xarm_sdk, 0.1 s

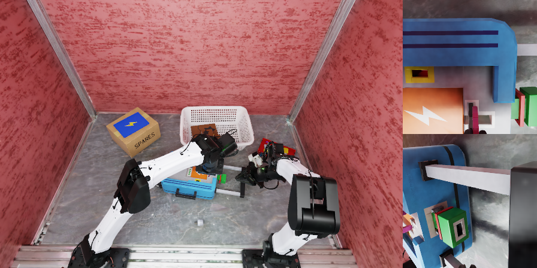R 291 -210 89, 18 72 -67, -19 -64 -74, 0. L 311 -89 116, 27 -6 -96, -17 -99 1, 3. Camera -135 -45 882, 64 -1 -77, 1 -100 1
right.set_servo_cartesian([291.2, -210.2, 89.4, -131.9, 1.3, -14.9])
right.set_gripper_position(0)
left.set_servo_cartesian([310.6, -89.1, 115.8, 179.3, -16.2, -9.4])
left.set_gripper_position(26)

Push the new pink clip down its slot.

right.set_servo_cartesian([297.8, -193.7, 74.4, -130.2, 0.0, -10.1])
left.set_servo_cartesian([310.3, -89.5, 118.1, 179.1, -16.4, -8.9])
left.set_gripper_position(0)
